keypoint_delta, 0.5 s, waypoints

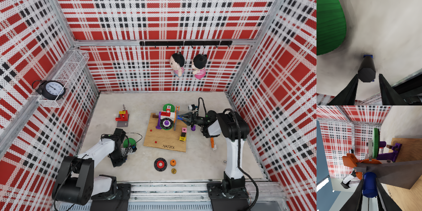R 146 752 525, -98 -3 18, -2 100 8, 26. L -239 854 280, -8 100 -4, 49 0 -87, 47. Camera 880, 0 77 64, 100 0 0

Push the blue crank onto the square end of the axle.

R498500499500504501500495501 L501505504506500500502499508
